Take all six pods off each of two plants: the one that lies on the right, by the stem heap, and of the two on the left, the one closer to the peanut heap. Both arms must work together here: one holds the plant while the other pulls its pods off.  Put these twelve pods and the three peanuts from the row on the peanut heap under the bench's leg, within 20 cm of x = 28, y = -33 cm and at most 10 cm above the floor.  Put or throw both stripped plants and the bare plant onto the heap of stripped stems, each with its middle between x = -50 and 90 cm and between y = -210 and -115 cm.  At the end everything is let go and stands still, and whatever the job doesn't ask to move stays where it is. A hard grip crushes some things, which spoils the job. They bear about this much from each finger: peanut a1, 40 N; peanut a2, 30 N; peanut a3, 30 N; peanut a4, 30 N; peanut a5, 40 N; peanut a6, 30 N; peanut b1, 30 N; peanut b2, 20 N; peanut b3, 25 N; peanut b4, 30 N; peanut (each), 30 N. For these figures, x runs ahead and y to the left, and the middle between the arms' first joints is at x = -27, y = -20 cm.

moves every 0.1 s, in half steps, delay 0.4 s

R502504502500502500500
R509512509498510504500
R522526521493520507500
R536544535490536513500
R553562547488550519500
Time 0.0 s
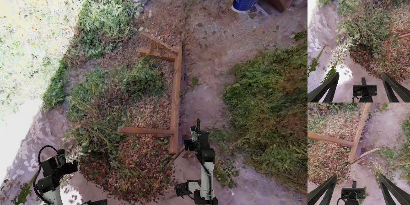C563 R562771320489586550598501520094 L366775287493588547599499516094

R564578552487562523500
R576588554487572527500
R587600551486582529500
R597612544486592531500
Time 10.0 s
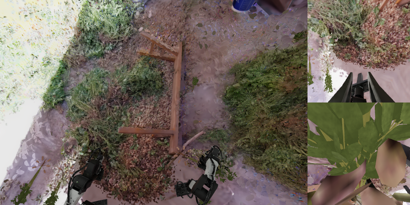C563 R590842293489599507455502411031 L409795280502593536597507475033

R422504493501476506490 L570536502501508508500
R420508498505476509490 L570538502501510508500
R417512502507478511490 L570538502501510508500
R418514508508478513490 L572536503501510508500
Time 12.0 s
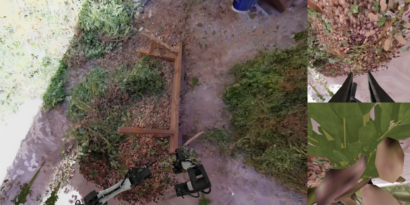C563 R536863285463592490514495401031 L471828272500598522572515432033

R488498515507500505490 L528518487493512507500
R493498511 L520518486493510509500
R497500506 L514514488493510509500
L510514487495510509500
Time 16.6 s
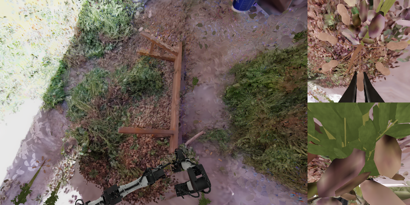C563 R533863288459591496513502401031 L491848273497598519563516424013

L498498496
L493498493
L487494488
L482490484
R494496501 L478480481
R494496501 L474468479
R494496501 L476462479
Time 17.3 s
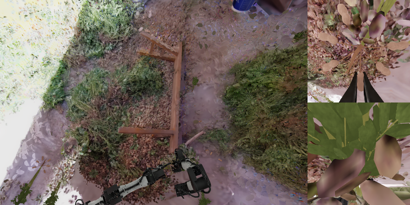C563 R534863288460592496513502401031 L492849273498598519563516424012

R496496502 L473460477
R498498504 L471462474
R500498504 L469464472
R502498504 L473464475497502506500
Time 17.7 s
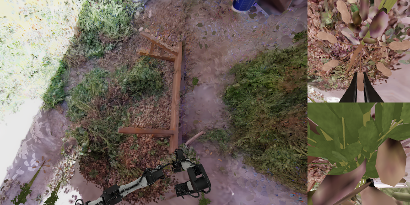C563 R534863288460592496513502401031 L491852273499598519564516425012

R502498504 L480464481
R502500504 L490456487
R502500504 L491456489
R503500504 L491456489
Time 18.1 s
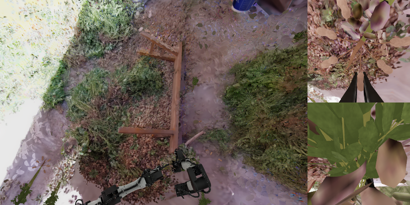C563 R533863288459591496513501401031 L489851271499598520564516425012

R502500504 L493460489
R502500504 L497470494
R502500504 L497486496
R502500504
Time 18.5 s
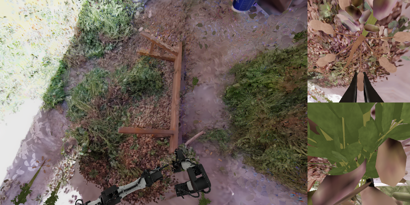C563 R533863288458591495513501401031 L487851270497598518564516424012

R502500504 L498506500
R502500504 L500506500
R502500504 L502506502
R502498504 L502506500
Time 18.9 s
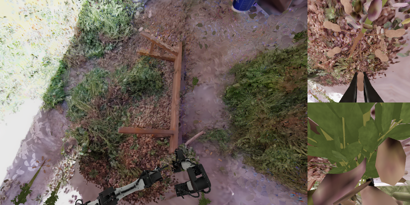C563 R533863288458591495513501401031 L487846269498598519563516424012

L502506500
L502504502
L500504502
L502504500
L502504500
L502504502
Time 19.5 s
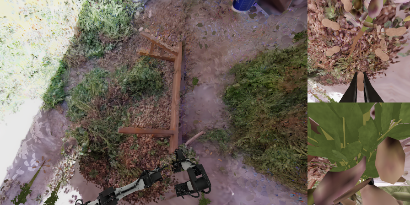C563 R533862288459591496513501401031 L487846269498598519563516424012

L502504500
L502504500
L502504502
L502504502
L500504500
L502504500
L499484522507496493500
L499462544514492486500
L500446568523488479500
L499428589531486474500
L503414605536482466500
L507410610541482463500
L509424610543484463500
L509436612543484463500
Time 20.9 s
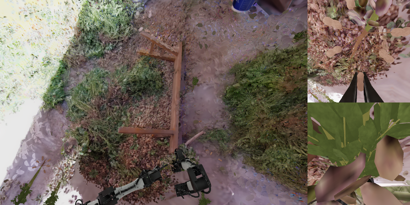C563 R533862288459591496513501401031 L486846272499598521565517426012

L510448614545484461500
L512450620547484459500
L514454621549484460500
L519454623551484458500
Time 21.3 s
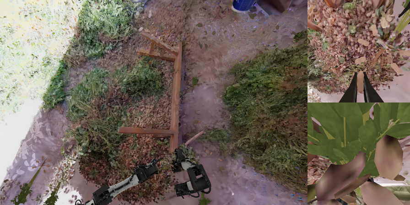C563 R533862288459591496513501401031 L485839285508593535574518435012

L520460621551484458500
L520470619551486458500
L516486615549486462500
L515504613547486463500
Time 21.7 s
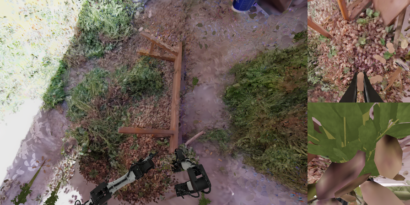C563 R533862288459591496513501401031 L483841297514587546580517443012

L511526606542486469500
L506536599540486471500
L505534593540486471500
L505526591542486471500
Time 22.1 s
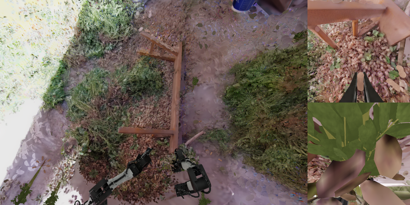C563 R533862288459591496513501401031 L484841313525573564588511453012

L505524589540486471500
L504524585540488473500
L505496571533490478500
L512482570533492480500
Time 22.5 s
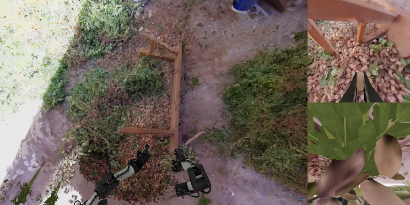C563 R533862288459591496513501401031 L485853324527562573591507460012

L518470569531494480500
L519472563528494481500
L508490553522496489500
L502496547517496492500
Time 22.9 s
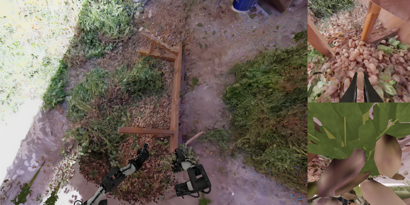C563 R533862288459591496513502401031 L483866331527555579594504465012

L505494545517496492500
L505490541517496492500
L502490536515498494500
L500494534513498495500
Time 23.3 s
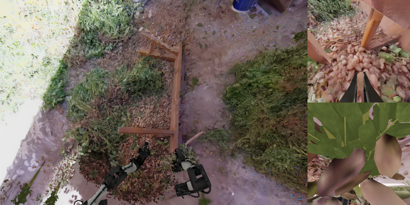C563 R533862288459591496513502401031 L486867336529549582594501466012

L498498534512498497500
L496502534510498497500
L494504530510498497500
L491504525508498499500
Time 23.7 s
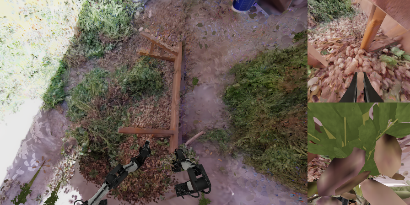C563 R533862288459591496513502401031 L488868339529547584594501467012

L489504523508498499500
L487504521508498499500
L487504521506498499500
L487504521506498499500
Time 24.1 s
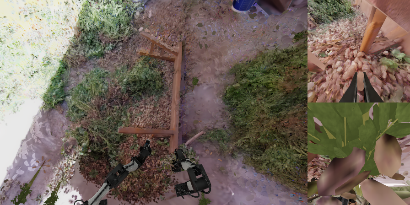C563 R533862288459591496513502401031 L489868341529545584594500467012

L487504521506498499500
L488504517506498499500
L488504515
L488504513
L489506511
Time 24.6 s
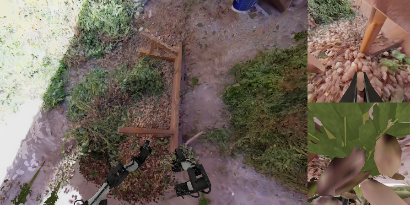C563 R533862288459591496513502401031 L489868342529544585594500467012

L489508507
L492508503
L492508501
L492508501
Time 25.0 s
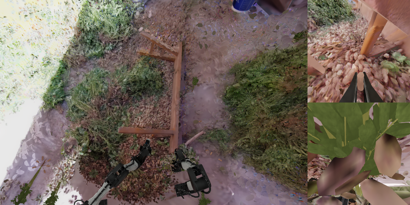C563 R533862288459591496513502401031 L489868343530541586594500467012

L492508501
L492506501498500502520
L492506501498498502520
L489502495498498504512
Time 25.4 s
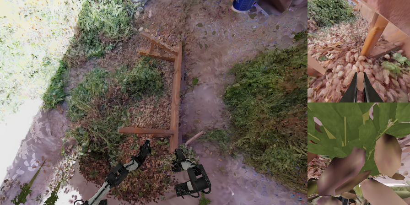C563 R533862288459591496513502401031 L489868343530541586594500467012

L485496490497496506500
L479474475497496506500
L475454461497496506500
L474438447493506507500
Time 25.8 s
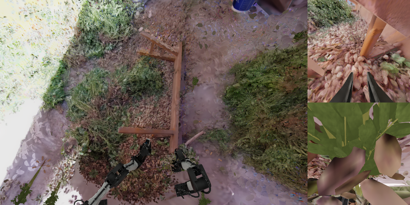C563 R533862288459591496513502401031 L489867344531540586594499466031

L487422444493514507500
L507412442493530507500
L525402443495544507500
L539394442495556505500
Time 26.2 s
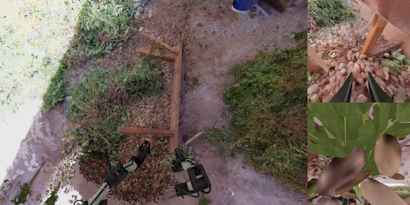C563 R533862288459591496513502401031 L487867342531541586594500466031

L547390441494560503500
L550392438494564503500
L547398431491564505500
L543408425491566507500
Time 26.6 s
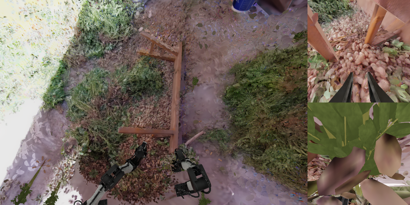C563 R533862288459591496513502401031 L480866334532550580592505460032

L542414420489566509500
L538418416489566509500
L535418414487566508500
L536414416489566509500
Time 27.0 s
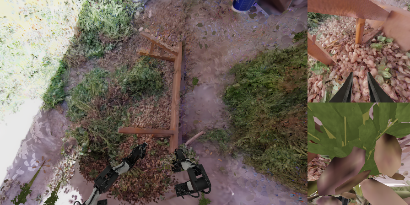C563 R533862288459591496513502401031 L481857329548558566577507437032

L536408420489566507500
L539402424491566505500
L536402420490566503500
L530404417487566505500
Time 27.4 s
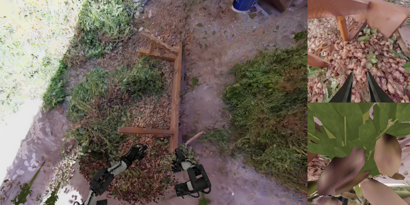C563 R533862288459591496513502401031 L481855320557569545558506419032

L527408413487566505500
L523410410487566505500
L520420406485566506500
L516430401481564508500
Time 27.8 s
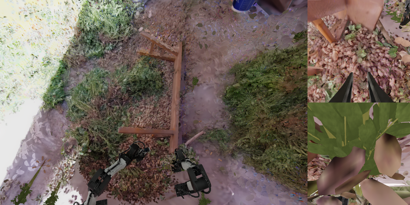C563 R533862288459591496513502401031 L482852314560575527538503407032

L512442401481560510500
L509464406479550510500
L505484406476544511500
L505486410477540509500
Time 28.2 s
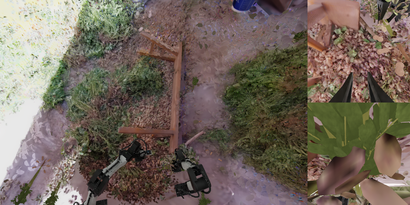C563 R533862288459591496513502401031 L483845308560580507512500401032

L510478417479536506500
L514470419481536504500
L517468426484530502500
L519468424484530502500
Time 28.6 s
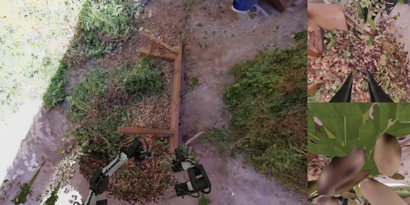C563 R533862288459591496513502401031 L482840303554584491490495401032

L518470420482530502500
L520470422482528502500
L519472428484522500500
L518472434484516498500
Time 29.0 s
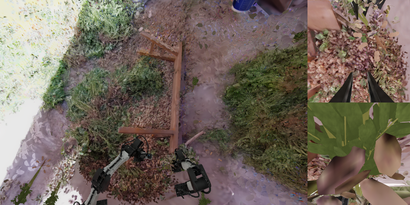C563 R533862288459591496513502401031 L481840301549585482479492403032

L520472438486514496500
L521470442486512496500
L523470444486510496500
L520472452488508497500
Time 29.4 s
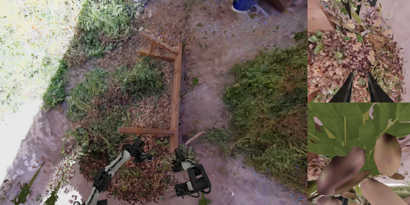C563 R533862288459591496513502401031 L481840298545586477472489405032

L512478467492506497500
L502482486
L498484500
L499486506
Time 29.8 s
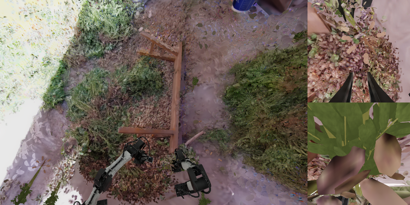C563 R533862288459591496513502401031 L483839293544585472468485406032

L499488508
L499490508
L499490506
L502490504
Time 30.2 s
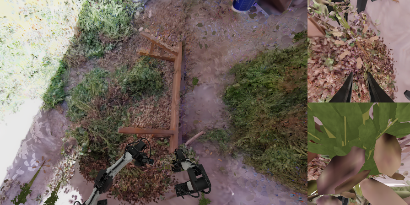C563 R533862288459591496513502401031 L484838289544584467466481408032

L502490504
L502492504
L502492504
L502492502
L502492502
L500494502
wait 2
L500504500
L500506500
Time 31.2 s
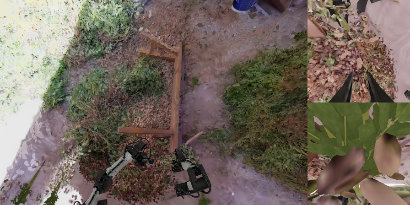C563 R533862288459591496513502401030 L484837290544584468466482408032

L500506502
L504512498
L509520495
L519540490
L526558485
L529566479498498502495
L529568479498496504495
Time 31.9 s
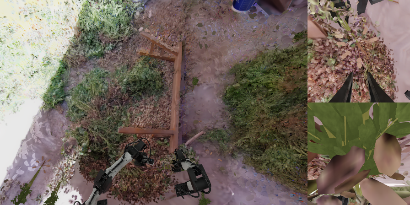C563 R533862288459591496513502401030 L484836290545584468466483407032

L522562485496496503500
L515558490495494505500
L509556493495494505500
L503558490493496507500
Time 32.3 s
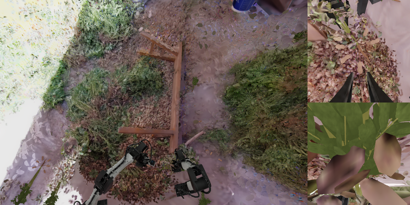C563 R533862288459591496513502401030 L487839288546583469464485408029

L499556490493496509500
L499552490493496509500
L499552490491496509495
L497552488491496509495
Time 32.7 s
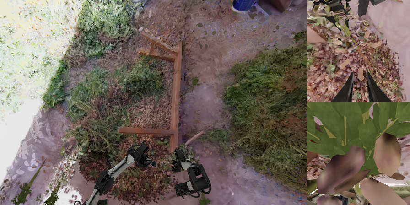C563 R533862288459591496513502401030 L490841288548583471465487407027

L497552488491496509494
L495550489493498509494
L495542491493498509494
L497524496497498506494
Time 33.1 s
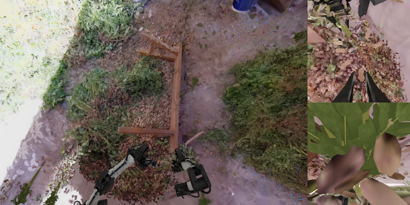C563 R533862288459591496513502401030 L490841288548583471465488407024

L498506502500498502494
L500496504
L500494502
L500494502
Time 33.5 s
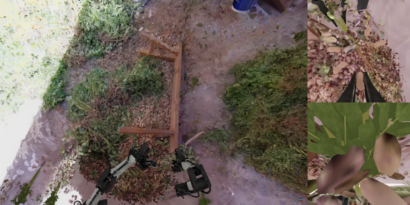C563 R533862288459591496513502401030 L490847286546583468466483407017

L500494502
L496492503
L491490507
L483488508
L476486511
L475484507
L471482509
L469480510
L465476510
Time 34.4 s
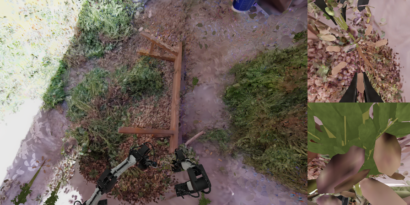C563 R533862288459591496513502401030 L490848286545584468467483407012

L460474511
L460472511
L465472510
L477466505
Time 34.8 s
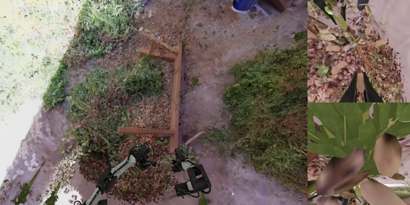C563 R534862288460591496513502401030 L489849286545583468466483407012

L486464500
L486464500
L490466501
L492474503
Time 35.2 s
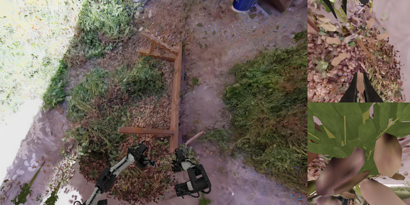C563 R534863288460592496513502401030 L486850288545584468468482407012

L496488503
hold
L498506498
L500506498
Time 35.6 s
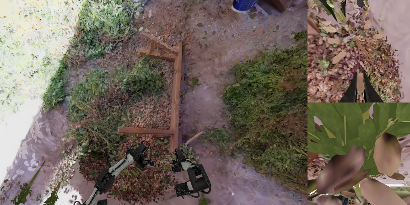C563 R534863288460591496513502401030 L485847288545584468467482407012

L500506498
L502504500
L502504500
L502504500
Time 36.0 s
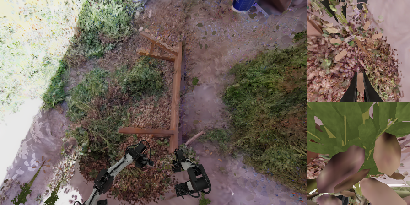C563 R534862288460591496513502401030 L484845288545584469466484407012

L502504500
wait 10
L501502508502494498500
L502504516505486495500
L500502530507472491500
L500492548512460485500
L506468567521452478500
L514446582527448475500
L519438589531446474500
L519440591531446474500
L513446590531444476500
